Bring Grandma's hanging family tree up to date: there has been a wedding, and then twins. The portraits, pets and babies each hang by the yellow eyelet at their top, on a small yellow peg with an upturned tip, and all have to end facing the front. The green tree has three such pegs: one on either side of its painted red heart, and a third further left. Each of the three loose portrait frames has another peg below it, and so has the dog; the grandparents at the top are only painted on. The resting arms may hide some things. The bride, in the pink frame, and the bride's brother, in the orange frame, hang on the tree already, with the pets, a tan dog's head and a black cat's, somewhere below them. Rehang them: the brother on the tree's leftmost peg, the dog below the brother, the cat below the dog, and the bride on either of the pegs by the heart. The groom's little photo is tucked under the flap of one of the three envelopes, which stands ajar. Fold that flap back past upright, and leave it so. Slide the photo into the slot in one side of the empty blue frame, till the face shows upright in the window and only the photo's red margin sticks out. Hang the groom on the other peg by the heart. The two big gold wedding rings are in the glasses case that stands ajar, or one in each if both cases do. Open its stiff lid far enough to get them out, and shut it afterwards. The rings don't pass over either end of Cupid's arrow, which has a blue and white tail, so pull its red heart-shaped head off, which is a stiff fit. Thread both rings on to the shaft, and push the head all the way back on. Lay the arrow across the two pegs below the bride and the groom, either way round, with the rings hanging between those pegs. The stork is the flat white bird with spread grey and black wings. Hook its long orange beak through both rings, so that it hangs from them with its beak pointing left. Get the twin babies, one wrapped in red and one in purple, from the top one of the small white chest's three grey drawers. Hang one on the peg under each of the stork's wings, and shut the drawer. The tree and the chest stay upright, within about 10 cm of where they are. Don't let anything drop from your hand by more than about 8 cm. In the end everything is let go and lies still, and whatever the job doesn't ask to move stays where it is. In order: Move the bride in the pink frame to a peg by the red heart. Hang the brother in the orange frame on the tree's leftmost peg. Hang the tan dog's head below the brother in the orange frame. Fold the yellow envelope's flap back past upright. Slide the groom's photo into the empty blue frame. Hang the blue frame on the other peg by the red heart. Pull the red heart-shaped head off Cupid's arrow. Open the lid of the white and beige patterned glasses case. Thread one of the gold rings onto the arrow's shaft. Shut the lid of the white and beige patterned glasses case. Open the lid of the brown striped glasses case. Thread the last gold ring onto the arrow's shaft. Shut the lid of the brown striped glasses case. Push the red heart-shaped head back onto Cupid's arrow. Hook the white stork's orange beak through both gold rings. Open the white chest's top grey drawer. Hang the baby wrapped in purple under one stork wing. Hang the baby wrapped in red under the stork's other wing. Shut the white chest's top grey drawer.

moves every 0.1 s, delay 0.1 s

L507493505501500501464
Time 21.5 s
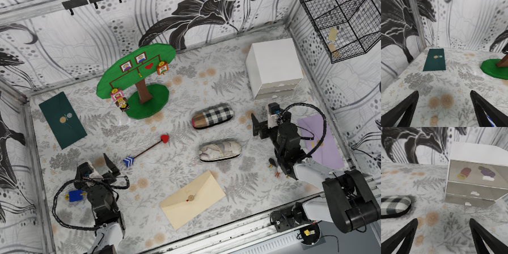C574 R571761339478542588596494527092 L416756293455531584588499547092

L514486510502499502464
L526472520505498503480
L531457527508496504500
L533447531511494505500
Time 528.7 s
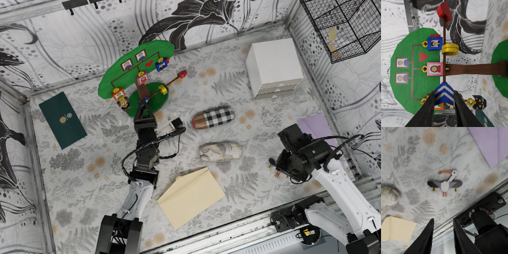C574 R582752283501600498586499449035 L465724335486498599497600501031

L502492505503503501490
L501493506503503501490
L501494505503503501490
L503494502503503501490
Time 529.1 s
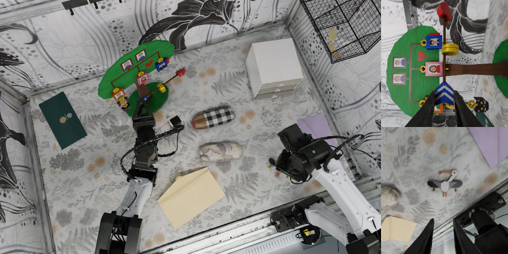C574 R582752283501600498586499449035 L463724337486498599497600501031

L506492500503503501490
L507491500503503501490
L506491500503502501490
L506491500504502501490
L506491500503503501490
L506491499503503501490
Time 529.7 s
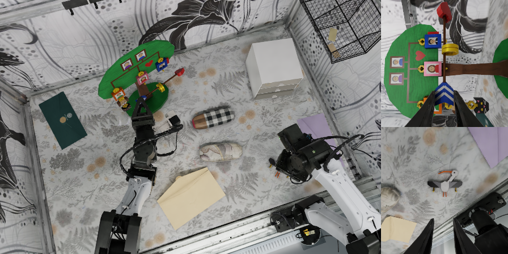C574 R582752283501600498586499449035 L463725337486498599497600501031

L506492499503502501490
L506491499503502501490
L506491499503502501490
L506492499503502501490
L506491499503502501490
L506491499503502501490
L507491499503503501490
L507491499503503501490
L506492499503503501490
L506492499503502501490
L506491499503502501490
L506492499503502501490
L506492499503502501490
L506492499503502501490
L506492499503502501490
L506491499503503501490
L506492499503502501490
L505494499502502501490
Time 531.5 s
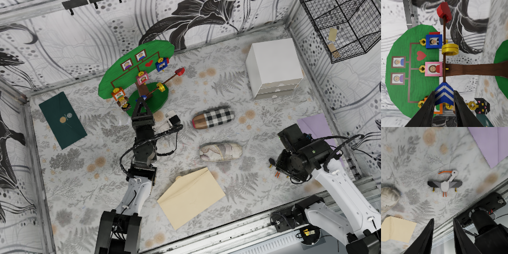C574 R582752283501600498586499449035 L463724337486497599497600502031

L505495499
L504496499
L505496499
L505496499
L504496499
L503496499
L503496499
L500496504
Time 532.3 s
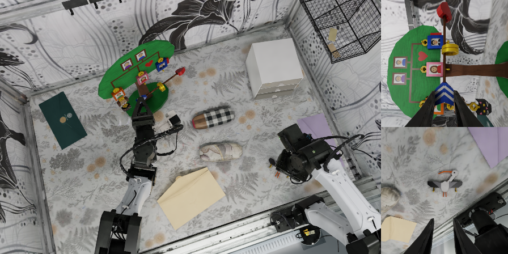C574 R582752283501600498586499449035 L463723337487496599497600503031

L497495508
L497496508
L496500509
L493507509
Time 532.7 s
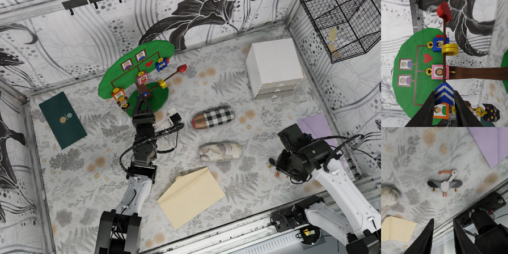C574 R582752283501600498586499449035 L464720338489494599497600506031

L491508511497500501490
L492508509
L493508508497500500490
L493509508497500500490
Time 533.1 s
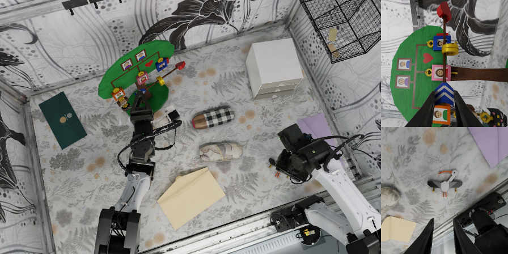C574 R582752283501600498586499449035 L463719341489492599497600507031

L493510510496500500490
L493510509496500500490
L494510506496500500490
L496511503496500500490
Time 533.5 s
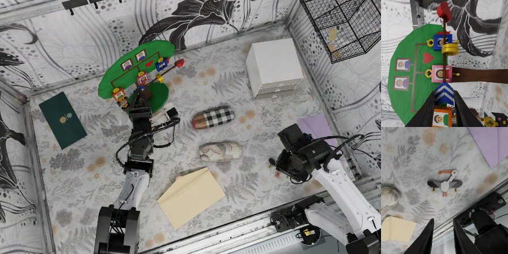C574 R582752283501600498586499449035 L462719343490492599497600508031

L497512503496500500490
L496512503496499500490
L496512503496499500490
L496512503496499500490
L496512503496499500490
L496511502496499500490
L496511502496499500490
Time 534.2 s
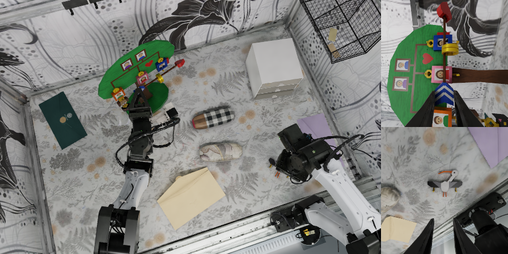C574 R582752283501600498586499449035 L462719343490492599497600507031

L496510502496499500490
L496508502497499500490
L496508502
L496507502
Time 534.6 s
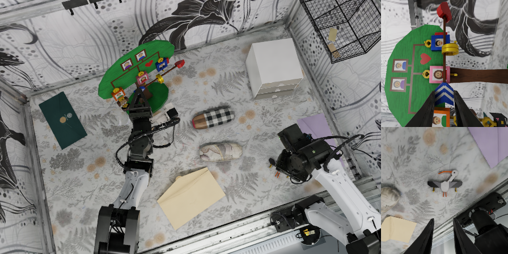C574 R582752283501600498586499449035 L462720343490494599497600506031

L496507502
L496507502
L496506502
L497506501
L498504501
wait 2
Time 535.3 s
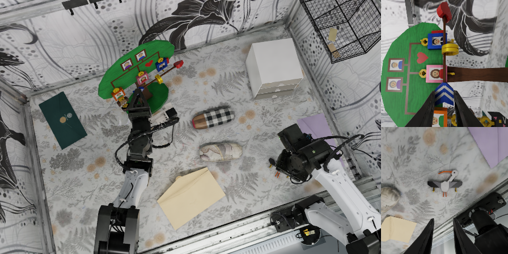C574 R582752283501600498586499449035 L461721344490495599496600505031

L497501502
L495501505
L493501507
L493502507
L494503507
L495504506
